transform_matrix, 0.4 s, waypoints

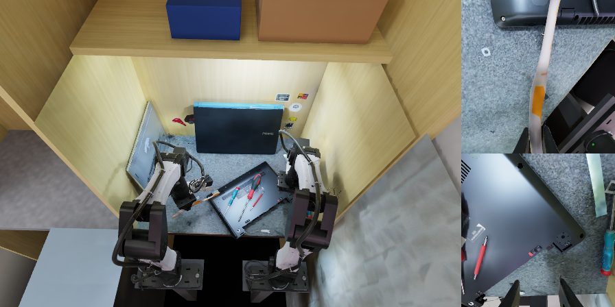R 285 -222 87, 0 6 -100, -15 -99 -6, 35. L 216 142 88, -15 -13 -98, -82 -54 20, 12. Camera -146 -5 973, 56 -1 -83, 2 -100 2
right matrix: 0.989 -0.150 0.004 0.285 -0.150 -0.987 0.058 -0.222 -0.004 -0.058 -0.998 0.087; gripper: 0.035
left matrix: 0.555 -0.818 -0.149 0.216 -0.831 -0.541 -0.129 0.142 0.025 0.195 -0.980 0.088; gripper: 0.012

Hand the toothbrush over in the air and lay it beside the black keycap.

right matrix: 0.998 -0.065 -0.019 0.267 -0.068 -0.977 -0.204 -0.258 -0.005 0.205 -0.979 0.071; gripper: 0.036
left matrix: 0.419 -0.908 -0.013 0.206 -0.908 -0.419 0.002 0.199 -0.007 0.011 -1.000 0.054; gripper: 0.000
